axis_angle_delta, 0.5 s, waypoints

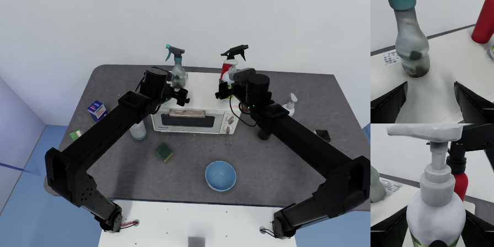R 459 -104 285, 89 35 -28, 37 -93 0, 57. L 428 90 260, 76 -37 -52, -44 -90 0, 62. Camera -125 41 845, 56 1 -83, 3 -100 1

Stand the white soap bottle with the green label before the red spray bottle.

right position: 0.1 -0.2 -0.4; rotation: -0.42 0.47 -0.78 0.6; gripper: 2.1
left position: 0.0 0.0 0.0; gripper: 6.3
